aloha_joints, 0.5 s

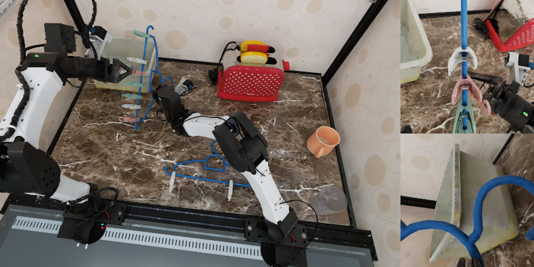R joints 52 135 92 29 22 79, 460 160 140, 86 47 -21, -4 -33 -94, 6. L joints 8 82 82 -47 34 8, 382 254 291, 63 -50 -59, -39 -86 32, 83. Camera -148 -47 837, 51 3 -86, 11 -99 3
[0.131, 1.431, 1.439, -0.819, 0.602, 0.132, 0.89, 0.905, 2.348, 1.612, 0.509, 0.381, 1.371, 0.07]

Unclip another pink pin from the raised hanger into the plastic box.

[0.075, 1.487, 1.379, -0.678, 0.561, 0.082, 0.89, 0.905, 2.348, 1.612, 0.509, 0.381, 1.371, 0.00]
